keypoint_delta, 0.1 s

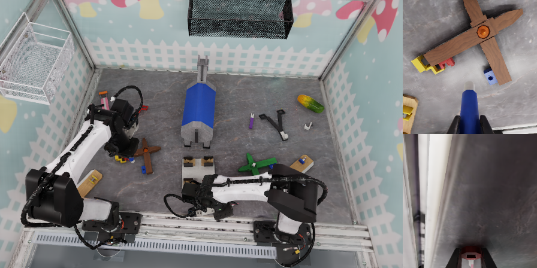R 98 929 217, 28 96 7, -25 0 97, 19. L -254 823 379, 2 100 2, 97 -1 -24, 18. Camera 944, 1 87 49, 100 -1 0

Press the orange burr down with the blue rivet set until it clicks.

R500500500495500518505500482 L455516449480501505514500489
